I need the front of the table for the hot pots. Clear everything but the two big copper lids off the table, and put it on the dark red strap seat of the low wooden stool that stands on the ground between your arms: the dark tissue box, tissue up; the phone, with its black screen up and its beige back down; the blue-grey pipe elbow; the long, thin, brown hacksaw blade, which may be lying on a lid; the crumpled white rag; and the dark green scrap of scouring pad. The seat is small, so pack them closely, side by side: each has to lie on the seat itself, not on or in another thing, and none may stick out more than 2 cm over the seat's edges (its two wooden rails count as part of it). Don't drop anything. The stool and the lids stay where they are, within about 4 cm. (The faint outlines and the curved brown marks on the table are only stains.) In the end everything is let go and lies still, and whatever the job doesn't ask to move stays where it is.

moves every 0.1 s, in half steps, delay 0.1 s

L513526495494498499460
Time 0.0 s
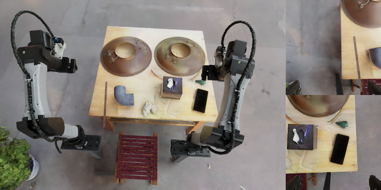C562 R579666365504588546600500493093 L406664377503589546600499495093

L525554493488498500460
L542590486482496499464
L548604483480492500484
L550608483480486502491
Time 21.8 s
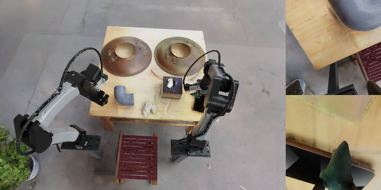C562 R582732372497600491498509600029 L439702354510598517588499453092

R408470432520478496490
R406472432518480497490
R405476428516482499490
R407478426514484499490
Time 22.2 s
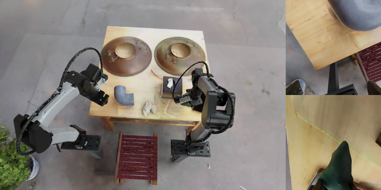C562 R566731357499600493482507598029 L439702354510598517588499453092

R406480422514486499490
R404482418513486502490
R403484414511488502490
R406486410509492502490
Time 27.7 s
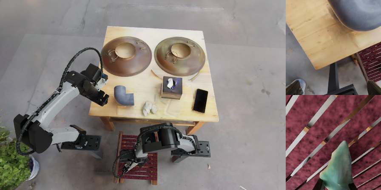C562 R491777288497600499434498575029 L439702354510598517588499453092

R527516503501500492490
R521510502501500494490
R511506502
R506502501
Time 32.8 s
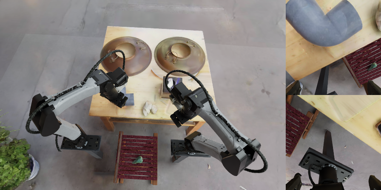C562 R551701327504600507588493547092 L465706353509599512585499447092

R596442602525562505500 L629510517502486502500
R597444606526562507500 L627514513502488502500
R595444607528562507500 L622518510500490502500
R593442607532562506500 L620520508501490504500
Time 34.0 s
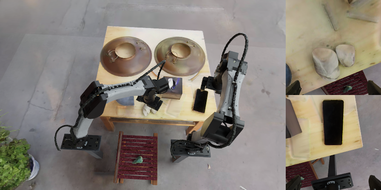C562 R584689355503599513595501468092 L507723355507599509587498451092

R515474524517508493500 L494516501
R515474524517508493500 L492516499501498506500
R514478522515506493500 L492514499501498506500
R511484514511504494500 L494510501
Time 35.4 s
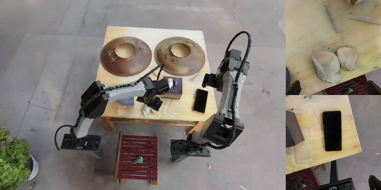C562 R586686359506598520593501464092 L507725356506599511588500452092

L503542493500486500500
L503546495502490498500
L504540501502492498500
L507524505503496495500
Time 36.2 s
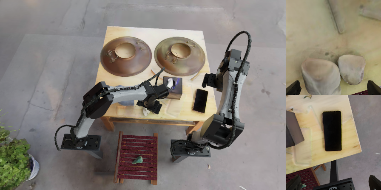C562 R586686359506598520593501464092 L507735355506599512591500458092

L502518500
L502516502
L502516502
L502512502
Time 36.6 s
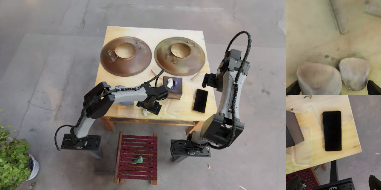C562 R586686359506598520593501464092 L507737354505599511591500458092

L502508502
L502504500500498500460
L502502500500498500460
L500502500500500500460
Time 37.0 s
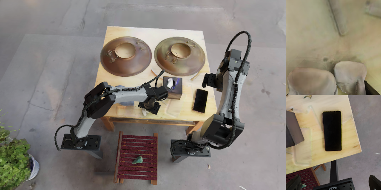C562 R586686359506598520593501464092 L508738355507599512591499458065

L491508498499500504460
L494504499498500502460
L496502501498500502463
L498502500500500502463
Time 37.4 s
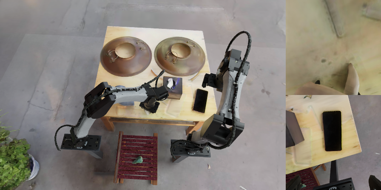C562 R586686359506598520593501464092 L508738355507599512591499458038

L498500498500500502463
hold
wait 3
L498470498
L497438496
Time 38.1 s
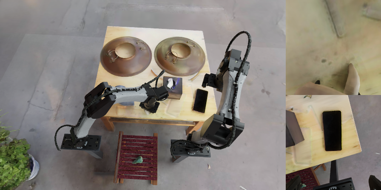C562 R586686358506598520593501464092 L508738355506599512591500458038

L486422460498514500490
L482414426499528496490
L469430388499544494490
L466444370499552492490
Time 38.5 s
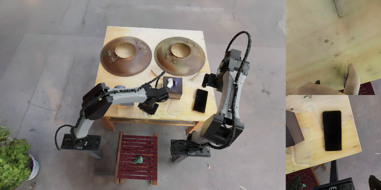C562 R586686358506598520593501464092 L504733348501599510588504453038

L465464368498556490490
L472478371496556489490
L478480372495556487490
L484478371495556483490
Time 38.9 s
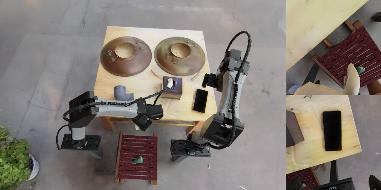C562 R586686358506598520593501464092 L494731326499600509571507430037

L486480368494554481490
L484482369492554481490
L484490371492552481490
L484498371490552481490
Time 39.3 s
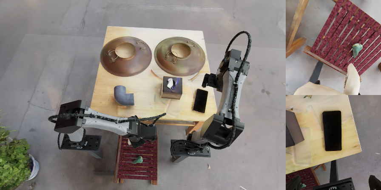C562 R586686358506598520593501464092 L487731305502600508547506412037

L483512375490552481490
L483522377489552482490
L487546386489550482490
L492562392487550482490
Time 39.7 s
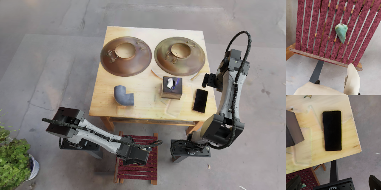C562 R586686358506598520593501464092 L479737286504600507520506402037

L502586410487540482490
L509602425487532484490
L520608445485520484490
L533606457484514481490
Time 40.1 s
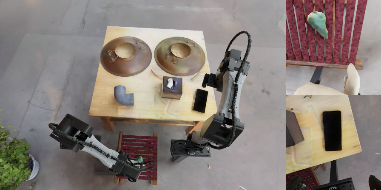C562 R586686358506598520593501464092 L473753275505600507499507400037

L542596464482508481490
L542588464482506479490
L544564465482504481490
L541544466482504481490
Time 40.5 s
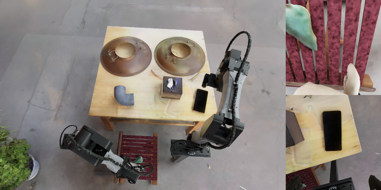C562 R586686358506598520593501464092 L473771274505600506497506400037

L539524468485504483490
L533514471485504484490
L526510477488504488490
L523510480488504490490
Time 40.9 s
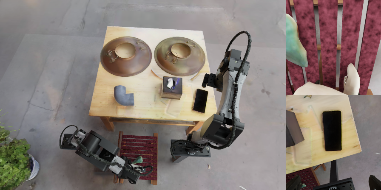C562 R586686358506598520593501464092 L475777273509599504497504400037

L519504480490504492490
L517500481491504494490
L515500483491504494490
L515500483491504494490
L515500483491504494490
L513500483491504496490
L513500483491504496490
L513500483491504496490
L513500483491504496490
L513500483491502496490
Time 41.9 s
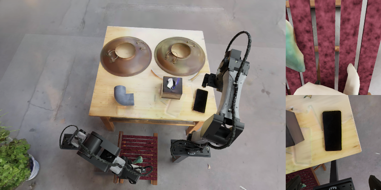C562 R586686358506598520593501464092 L476778273510599503497504400037

L513498483491502496490
L511496484491502496490
L511496484491502496535
L512496486493502495535
L510496486493502497530
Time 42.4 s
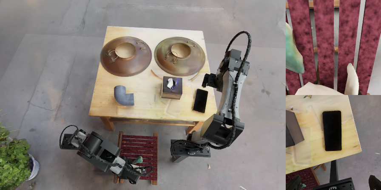C562 R586686358506598520593501464092 L476778273511599504497504400055

L509498482491504498500
L509498480489504498500
L509498480489504498500
L509498480489504498500
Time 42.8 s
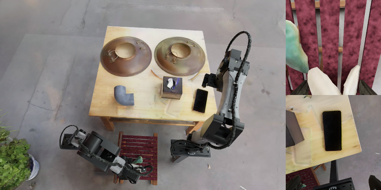C562 R586686358506598520593501464092 L476778274511599504497505400070

L509498480489504498500
L509498480489504498500
L509498480489504498500
L509498480489502498500
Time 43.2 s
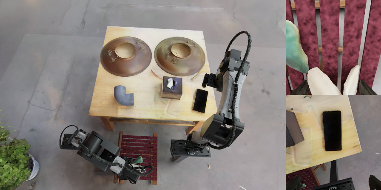C562 R586686358506598520593501464092 L476778274511599504497505400070

R495504505502498502460 L509466480489502498500
R492508510505496503460 L509434480489502498500
R486514515507494505460 L510386480489504496500
R484516521511492506460 L513350481491502494500
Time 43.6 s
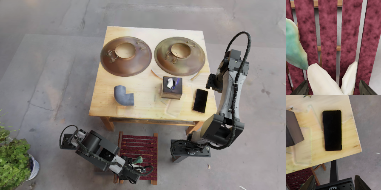C562 R586686358506598520593502464054 L476777273510599503497504400071

R479516528516488507460 L513334492495498495500
R474516533520486507475 L507338505500494500500
R472518538522486508492 L512346522506482501460
R471518540522484510500 L517350539510470498460
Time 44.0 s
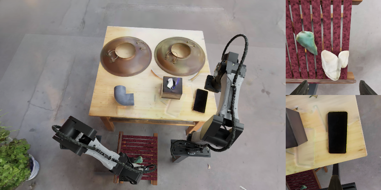C562 R583690360502597524595506468000 L481751270517599499497500400062

R471518544524484510500 L527354560513460494460
R470518546524484510500 L534356573514454489468
R468516547526484509500 L537368593516452485477
R468514549526484509500 L540380607515450483500
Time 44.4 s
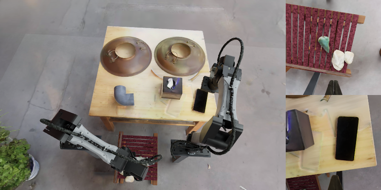C562 R579694364496595531596512475000 L488730277520598507515504401001

R468514549528484509500 L542404627514450479500
R468514549528484509500 L544422638514450475500
R468514547528484509500 L545442644513454471500
R468512549530484509500 L551452645513458469500
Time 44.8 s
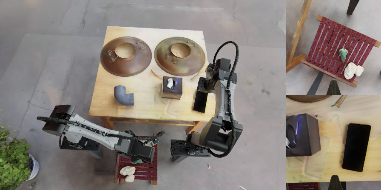C562 R575698367490592538597518481000 L494720293523596519537509408000

R468510549530484509500 L559458644510462464500
R468510549530484509500 L565460643511466459500
R470510548530484507500 L567464644510468457500
R470510548532484506500 L567470642511470459500
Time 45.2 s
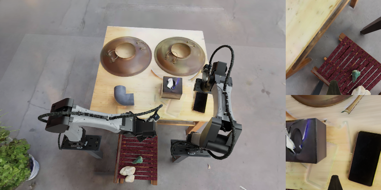C562 R571703372484587546597524490000 L500717320526592530562508422000

R470510548532484506500 L569476644511470461500
R470508548534484506500 L571478643511472461500
R470506548534484506500 L578468646512472455500
R470506548534484506500 L584454649513472451500
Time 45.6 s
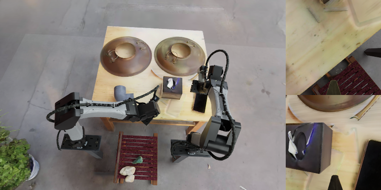C562 R567708376478582553596527497000 L505720342529587539577503436000

R472504548534484506500 L587450651513474447500
R472506548534484506500 L586450649513474447500
R473506544532486506500 L584452647511476447500
R475508541529486505500 L584450645511476447500
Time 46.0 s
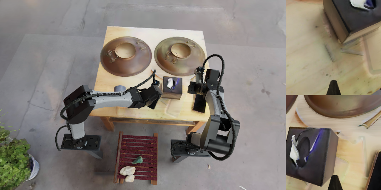C562 R564712379473575560595529506000 L513720366535580548586492450000

R477508539527488505500 L577448628509480450500
R480506536525488505500 L568446614509482451500
R483500530519490505500 L554446571507490460500
R488492525515492503500 L542446539506496468500
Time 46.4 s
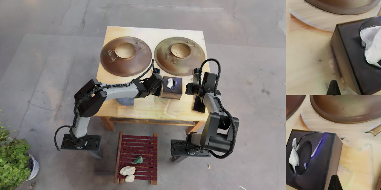C562 R562715382470570565595530512000 L520721385540574555590480461000

R490490520513494502500 L534448518506500477500
R490492514509494502500 L531450513506502479500
R490496512507494503500 L529450513507502480500
R490498510507496503500 L527454511507502480500
